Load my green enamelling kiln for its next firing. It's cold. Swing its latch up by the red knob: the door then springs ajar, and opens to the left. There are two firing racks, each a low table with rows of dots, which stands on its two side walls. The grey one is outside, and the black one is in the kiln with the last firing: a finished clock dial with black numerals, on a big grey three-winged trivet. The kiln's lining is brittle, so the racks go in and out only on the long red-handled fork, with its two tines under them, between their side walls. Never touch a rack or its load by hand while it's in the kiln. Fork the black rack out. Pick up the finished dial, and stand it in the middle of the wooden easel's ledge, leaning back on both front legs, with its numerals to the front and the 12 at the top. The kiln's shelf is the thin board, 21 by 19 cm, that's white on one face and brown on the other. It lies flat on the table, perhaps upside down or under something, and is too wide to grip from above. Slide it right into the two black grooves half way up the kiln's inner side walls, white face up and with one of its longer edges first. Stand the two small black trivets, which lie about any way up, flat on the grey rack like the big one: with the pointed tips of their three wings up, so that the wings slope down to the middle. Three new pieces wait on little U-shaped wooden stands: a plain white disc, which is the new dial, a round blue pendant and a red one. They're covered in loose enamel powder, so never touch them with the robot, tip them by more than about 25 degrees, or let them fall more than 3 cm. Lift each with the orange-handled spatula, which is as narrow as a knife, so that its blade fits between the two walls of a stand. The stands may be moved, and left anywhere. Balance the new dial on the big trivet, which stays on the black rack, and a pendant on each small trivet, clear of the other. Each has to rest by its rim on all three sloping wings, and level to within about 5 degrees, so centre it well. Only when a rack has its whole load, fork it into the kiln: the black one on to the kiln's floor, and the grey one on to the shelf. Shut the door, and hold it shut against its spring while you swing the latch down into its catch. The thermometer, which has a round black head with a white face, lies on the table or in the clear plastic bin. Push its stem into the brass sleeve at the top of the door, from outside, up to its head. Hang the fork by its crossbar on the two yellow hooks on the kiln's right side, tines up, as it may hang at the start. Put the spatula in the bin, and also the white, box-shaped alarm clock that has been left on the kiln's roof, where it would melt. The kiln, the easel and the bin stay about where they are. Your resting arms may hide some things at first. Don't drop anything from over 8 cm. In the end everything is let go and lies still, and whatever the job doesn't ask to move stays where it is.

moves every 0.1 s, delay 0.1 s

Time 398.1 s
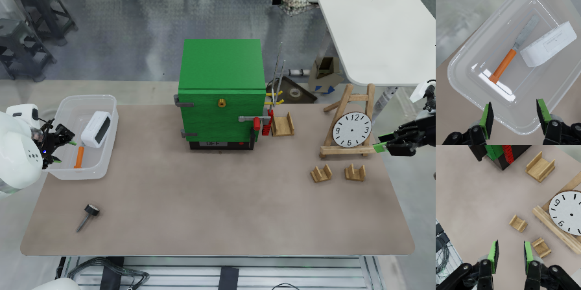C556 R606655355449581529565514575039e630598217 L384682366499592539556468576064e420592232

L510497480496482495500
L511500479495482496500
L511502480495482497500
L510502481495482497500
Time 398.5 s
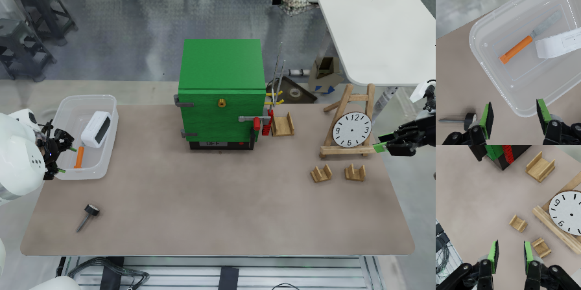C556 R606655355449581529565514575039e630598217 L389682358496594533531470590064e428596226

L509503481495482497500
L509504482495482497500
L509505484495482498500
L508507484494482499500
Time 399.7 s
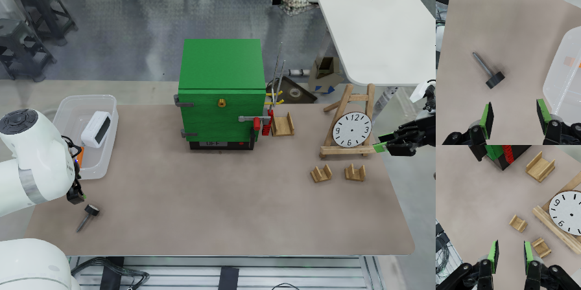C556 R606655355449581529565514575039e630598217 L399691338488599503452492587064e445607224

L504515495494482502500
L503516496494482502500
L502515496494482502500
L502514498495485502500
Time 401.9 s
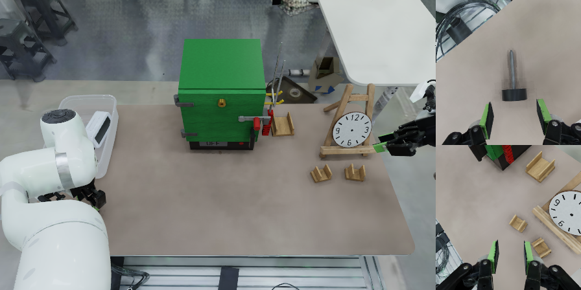C556 R606655355449581529565514575039e630598217 L401707333486597478414499551064e450605240

L498516498
L498516499
L498515499
L498514499
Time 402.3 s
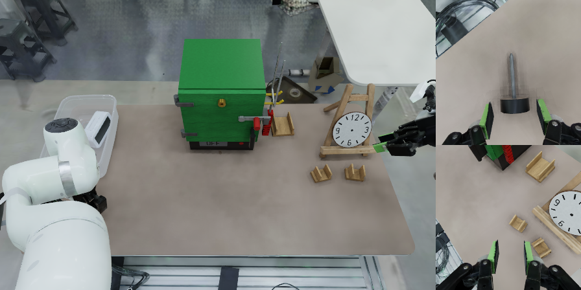C556 R606655355449581529565514575039e630598217 L400713332486597478414499551064e450605241

L500508500500501499460
L500503500500501499460
L501500501501500499460
L501500501501500499460
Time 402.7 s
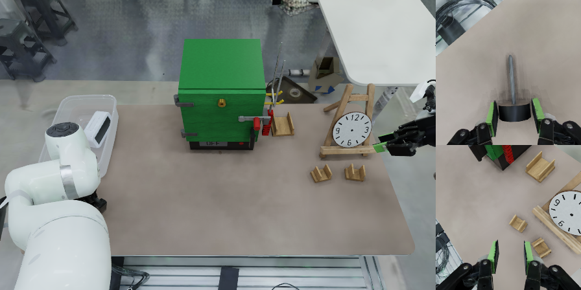C556 R606655355449581529565514575039e630598217 L400715331486597478414500552047e449604242

L501501500500500500460
L501501500500500500460
L500501500500500500460
hold
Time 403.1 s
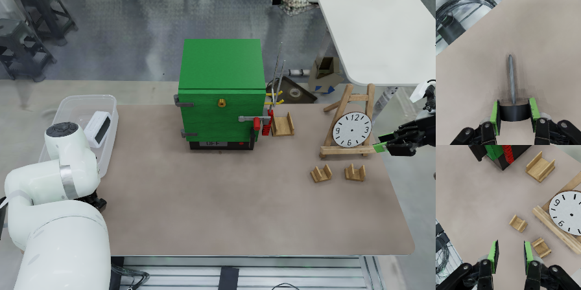C556 R606655355449581529565514575039e630598217 L400715331487597479414500552042e449604241

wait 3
L500493500
L500485500
L500478500
L500477499
L500487499
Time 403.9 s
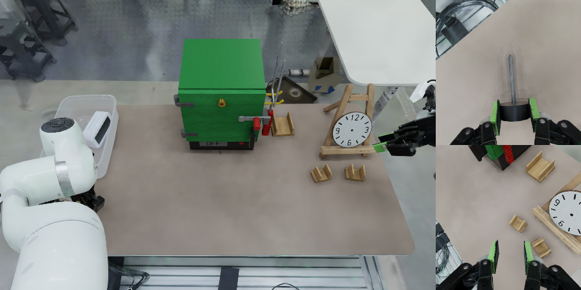C556 R606655355449581529565514574039e630598217 L400709332487597479414500552042e450605240

L499495499
hold
hold
hold
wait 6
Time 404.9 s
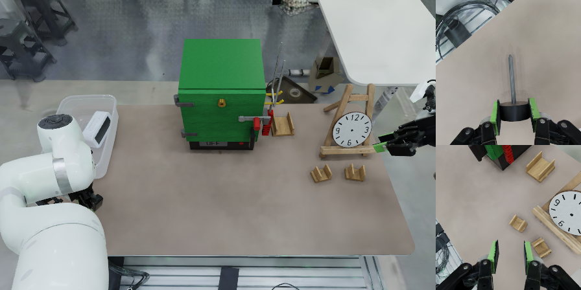C556 R606655355449581529565514574039e630598217 L400707332487597479414500552042e450606238

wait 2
L505497501501503500490
L509495503502506500490
L518490505504511501490
L523488506505515501490
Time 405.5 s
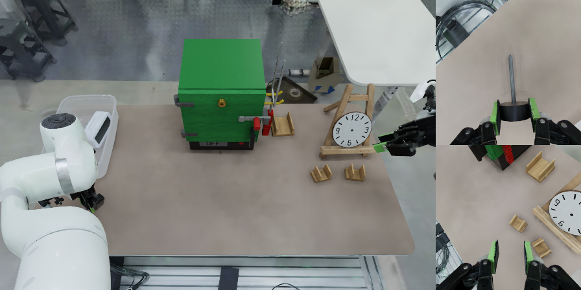C556 R606655355449581529565514574039e630598217 L403705333484597482420498560042e450607234

L526486508506516501490
L526486508506516500490
L525486508506517500490
L525486508506517500490
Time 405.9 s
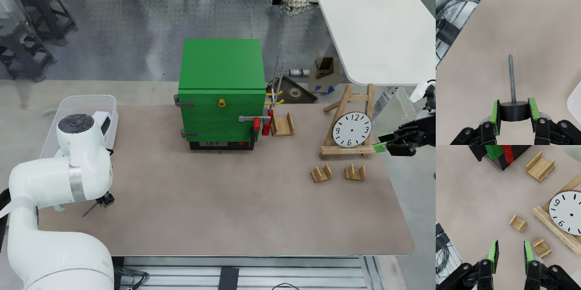C556 R606655355449581529565514574039e630598217 L414699336480598495438491578042e449610223

L526486508506517501490
L525486509506517501490
L526486509505517501490
L526486508505517500490
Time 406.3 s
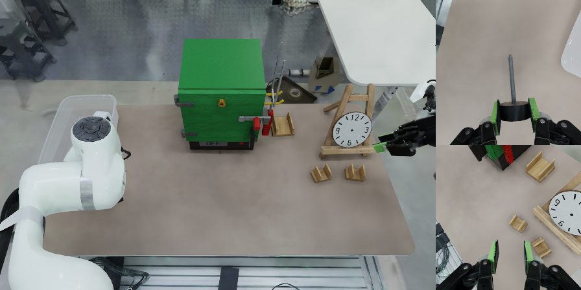C556 R606655355449581529565514574039e630598217 L425693340478597508460483590042e445612215

L526486508506517500490
L525485508506517500490
L526486508506517500490
L526486509505517500490
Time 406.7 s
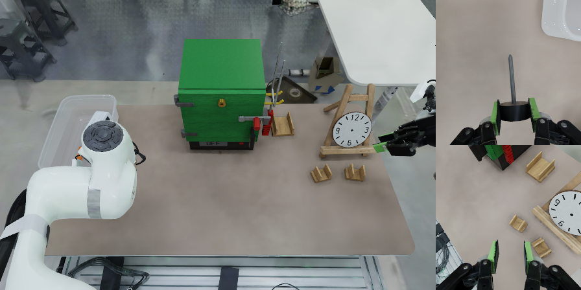C556 R606655355449581529565514574039e630598217 L436686343481596521485476596042e441613209

L526486509505517500490
L526486508505517500490
L527486509506517500490
L527487509506517500490
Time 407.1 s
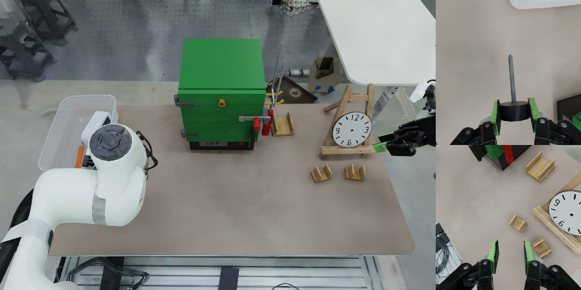C556 R606655355449581529565514574039e630598217 L447679347487593533511468594042e436612207

L527487509505517500490e482489501
L526487509505517500490e482487503
L526486509505518500490
L527486509505518500490
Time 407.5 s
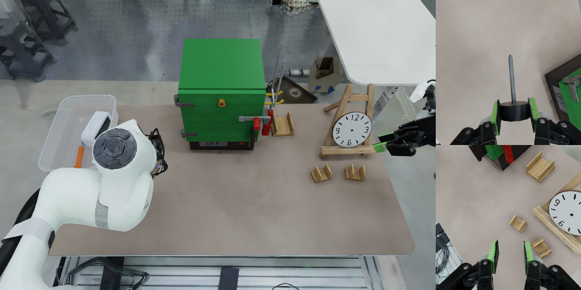C556 R606655355449581529565514574039e630598217 L458673350496590543535461585042e431608207

L527486508505517500490
L527486509505517500490
L527487509505517500490
L528486509505517500490
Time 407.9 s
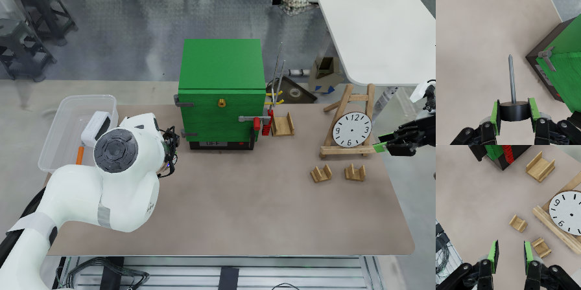C556 R606655355449581529565514574039e630598217 L469667354507587550556456570042e426604209

L527486509505517500490
L527486509505518500490
L527486508505518500490
L528486509505517499490
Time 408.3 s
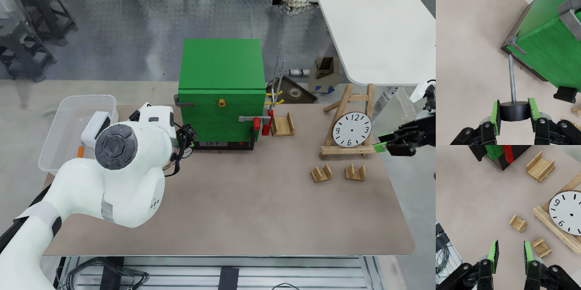C556 R606655355449581529565514574039e630598217 L481660357519583553573452549042e421599215

L528486508505517500490
L528487508505518500490
L526487508504517500490
L523488508503514499490
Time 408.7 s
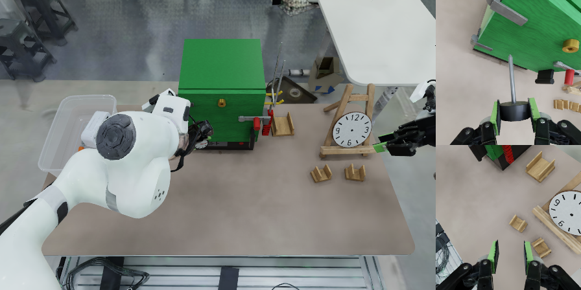C556 R606655355449581529565514574039e630598217 L492654360532579553583450525042e417594222

L517492506503510499490
L514494504503509500490
L512496502502508500490
L512494503501507499490
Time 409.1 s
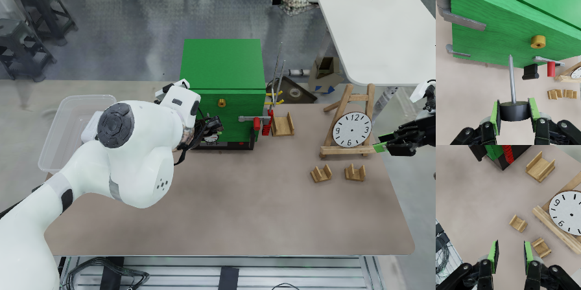C556 R606655355449581529565514574039e630598217 L498651362538577551586450510042e414591228

L510496503501505499490
L508498502501504499490
L506499501501503500490
L506498502500503500490
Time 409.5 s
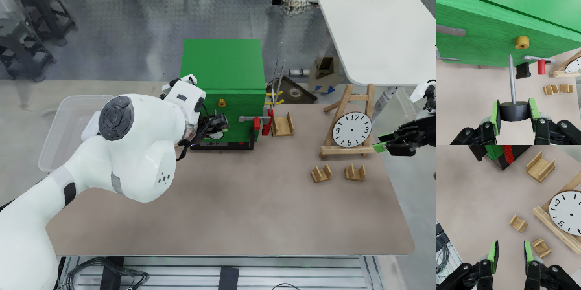C556 R606655355449581529565514574039e630598217 L501649363542576550586450504042e413590231

L507498503501504499490
L508498503501504499490
L505500501
L503500500
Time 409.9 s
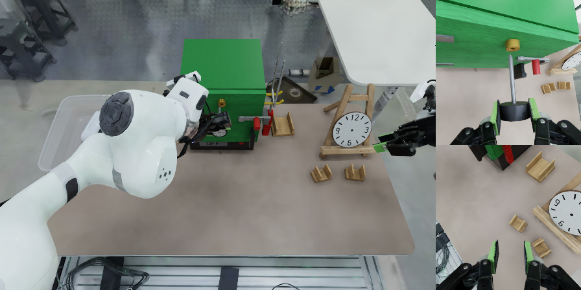C556 R606655355449581529565514574039e630598217 L503648363544575549586450499042e412589233

hold
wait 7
L501501502499501501490
L502501505
L502500507
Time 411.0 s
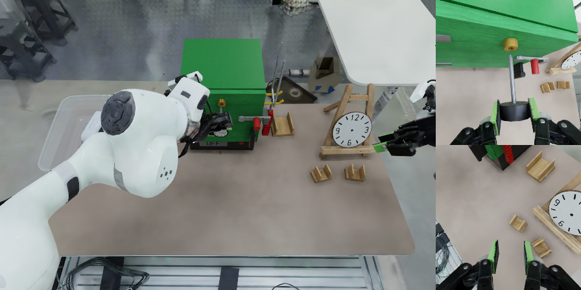C556 R606655355449581529565514574039e630598217 L503648364544576548587450499042e412589235

L501500508
L501500506
L501500507
L500500508
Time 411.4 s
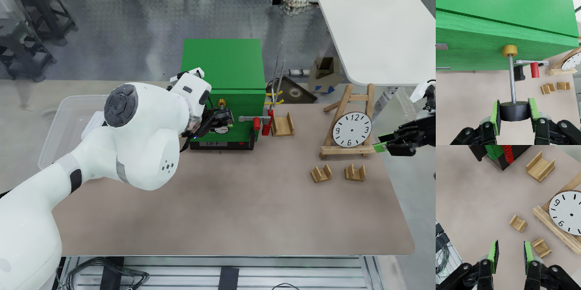C556 R606655355449581529565514574039e630598217 L504648367544576548587450499042e413588238

L500500508
L501500509
L501500511
L501500515
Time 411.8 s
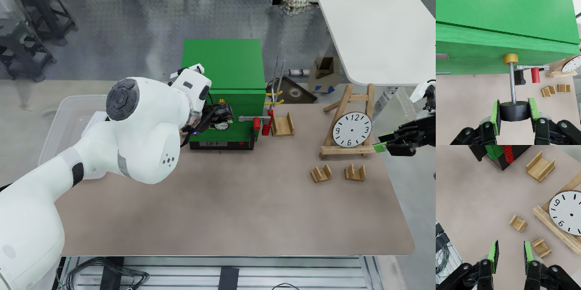C556 R606655355449581529565514574039e630598217 L504648370544576548587450499042e413588242

L501500517
L501500518
L501500516
L501500510
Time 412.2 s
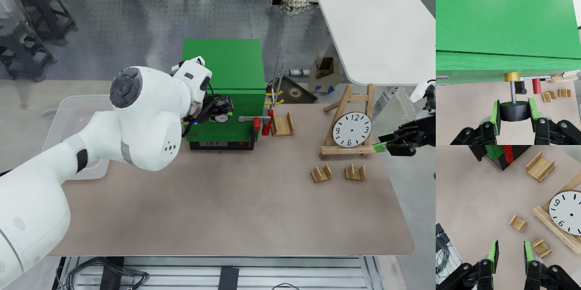C556 R606655355449581529565514574039e630598217 L504648377544576548587450499042e414587247

L500500508
L500500508
L500500509
L501500507
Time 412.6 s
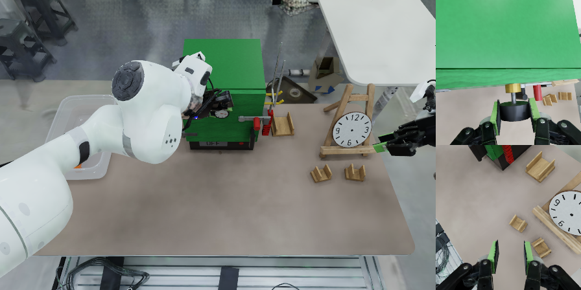C556 R606655355449581529565514574039e630598217 L504648381544576548587450499042e414587251

L501500505
L500500506
L500500507
L500500507
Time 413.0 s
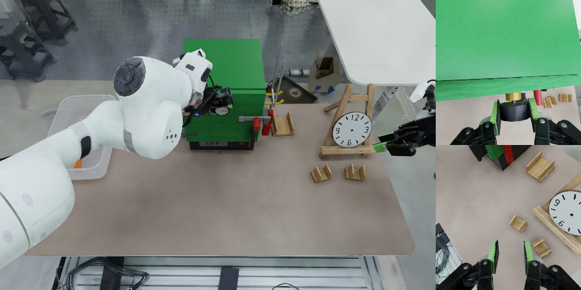C556 R606655355449581529565514574039e630598217 L504648383544576548587450499042e414587253

L501500504
L500500502
L500500502
L500500502
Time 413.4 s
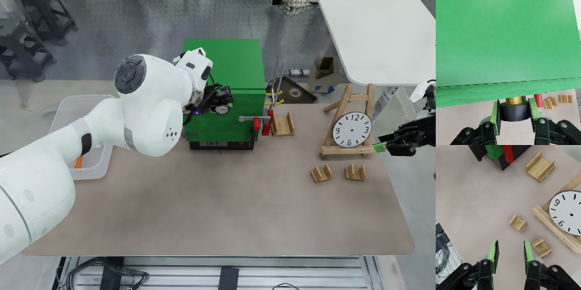C556 R606655355449581529565514574039e630598217 L504648383544576548587450499042e414587254

L500500502
L500500502
L500500502
L500500502
L500500502
L500500502
L500500502
L500500502
L500500502
L500500502500500500517
L500500502500500500517
L500500502500500500517
L500500501500500500512
